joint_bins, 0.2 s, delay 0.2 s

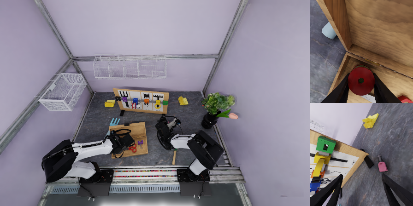R joints 43 90 31 27 44 81, 349 -147 97, 92 -11 -39, -38 -50 -78, 84. L joints -50 80 33 -37 -30 -79, 195 196 21, 44 25 -87, 49 -87 0, 47. Camera -120 -66 886, 63 0 -77, -1 -100 -1

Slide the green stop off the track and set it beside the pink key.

127 139 129 161 130 135 231 128 128 128 128 128 128 111
